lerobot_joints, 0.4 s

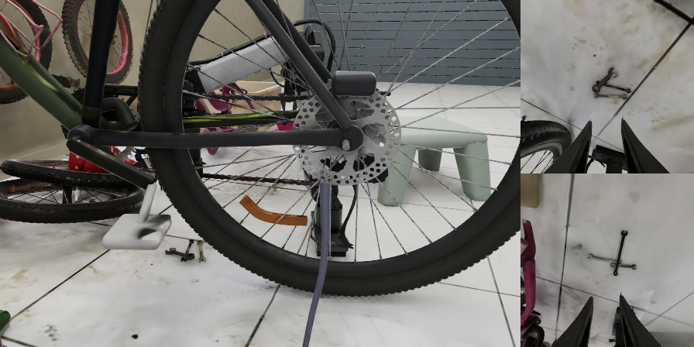R joints -77 99 80 -72 -3 9, 81 -608 127, 6 2 -100, -100 -7 -6, 32. L joints 8 100 79 -68 -9 -2, 316 385 122, 1 17 -99, 19 -97 -16, 37. Camera 118 1237 470, 4 -95 -32, -100 -5 0
{"right_j1.pos": -77.1, "right_j2.pos": 98.9, "right_j3.pos": 80.0, "right_j4.pos": -72.0, "right_j5.pos": -3.2, "right_j6.pos": 9.0, "right_grip.pos": 35, "left_j1.pos": 8.2, "left_j2.pos": 100.0, "left_j3.pos": 79.4, "left_j4.pos": -67.8, "left_j5.pos": -9.0, "left_j6.pos": -1.8, "left_grip.pos": 40}

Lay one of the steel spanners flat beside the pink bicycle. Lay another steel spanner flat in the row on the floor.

{"right_j1.pos": -76.0, "right_j2.pos": 100.5, "right_j3.pos": 77.3, "right_j4.pos": -68.4, "right_j5.pos": 0.1, "right_j6.pos": 21.2, "right_grip.pos": 32, "left_j1.pos": 6.9, "left_j2.pos": 105.6, "left_j3.pos": 82.7, "left_j4.pos": -69.9, "left_j5.pos": -14.1, "left_j6.pos": -7.7, "left_grip.pos": 31}
